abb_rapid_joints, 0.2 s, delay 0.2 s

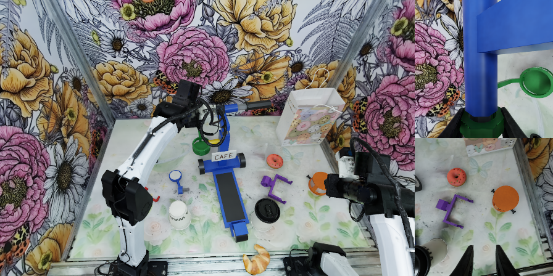R joints -12 48 64 -70 -1 -2, 203 -344 238, 57 -10 -81, -17 -98 -1, 26. L joints -25 112 120 -49 -3 67, 490 86 294, 71 -27 -65, -69 -10 -71, 43. Camera -109 72 860, 64 -2 -77, -3 -100 0
T_ROB_R: MoveAbsJ [-12.1,48.4,64.1,-70.4,-1.1,-1.6], vmax, fine, tool0;
T_ROB_R: g_MoveTo 26.4;
T_ROB_L: MoveAbsJ [-25.0,111.9,120.0,-48.7,-3.2,67.5], vmax, fine, tool0;
T_ROB_L: g_MoveTo 42.9;

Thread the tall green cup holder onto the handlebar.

T_ROB_R: g_MoveTo 26.8;
T_ROB_L: MoveAbsJ [-27.0,113.4,121.7,-47.6,-1.8,66.5], vmax, fine, tool0;
T_ROB_L: g_MoveTo 29.8;
